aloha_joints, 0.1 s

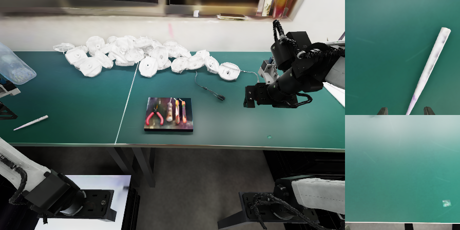R joints 9 70 62 -60 4 8, 273 -280 164, 38 -2 -92, -1 -100 1, 93. L joints 57 131 116 -73 20 90, 294 658 74, 30 -16 -94, -54 -84 -3, 32. Camera -88 3 547, 63 2 -78, 2 -100 -1
[0.996, 2.286, 2.020, -1.274, 0.347, 1.567, 0.34, 0.153, 1.230, 1.090, -1.043, 0.077, 0.147, 0.99]

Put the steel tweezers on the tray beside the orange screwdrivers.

[0.987, 2.410, 2.148, -1.468, 0.390, 1.968, 0.33, 0.148, 1.207, 1.086, -1.020, 0.066, 0.140, 1.00]
